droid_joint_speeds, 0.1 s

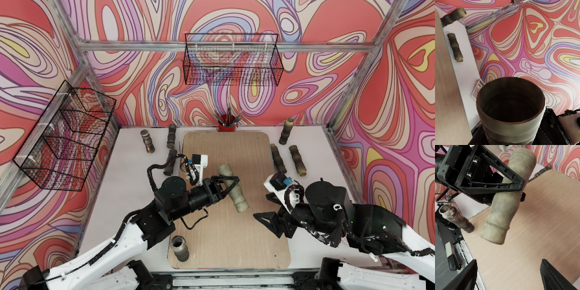R joints 61 50 66 -50 3 11, 138 -72 322, 44 71 -55, 79 -60 -14, 70. L joints -48 56 41 12 15 -68, 214 9 326, 46 -89 -7, -28 -22 93, 36. Camera -112 61 894, 63 -2 -78, -2 -100 1

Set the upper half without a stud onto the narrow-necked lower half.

[-0.21, -0.15, -0.19, 0.19, -0.31, -0.79, 0.22, 0.33, 0.18, 0.26, -0.57, 0.70, -0.08, 0.67]
